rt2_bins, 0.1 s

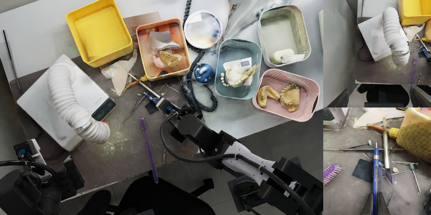R 309 -17 14, 62 39 -68, 53 -85 0, 6. L 269 274 304, 48 -1 -88, 3 -100 2, 85. Camera 270 16 1163, 5 -2 -100, -34 -94 0

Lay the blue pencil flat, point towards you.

0 127 129 139 132 127 126 255 128 119 123 121 128 127 39
